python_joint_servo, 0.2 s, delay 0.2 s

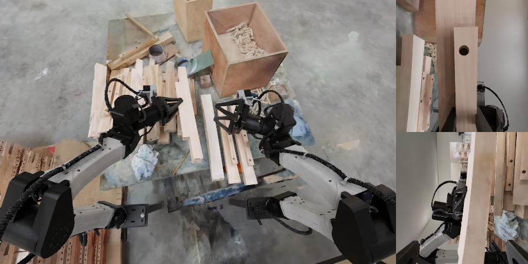R joints 15 78 34 40 -53 84, 310 -80 238, 37 93 -5, 2 -6 -100, 94. L joints -20 90 44 34 39 -84, 371 50 214, 50 -85 -15, 10 -12 99, 18. Camera 57 12 735, 36 -4 -93, -5 -100 2
right.servo_j([0.260, 1.365, 0.590, 0.693, -0.933, 1.467])
right.gripper.move(0.094)
left.servo_j([-0.355, 1.568, 0.774, 0.596, 0.675, -1.470])
left.gripper.move(0.018)

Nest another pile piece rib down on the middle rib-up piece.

right.servo_j([0.323, 1.465, 0.562, 0.877, -0.900, 1.566])
left.servo_j([-0.396, 1.575, 0.760, 0.841, 0.648, -1.570])
left.gripper.move(0.000)
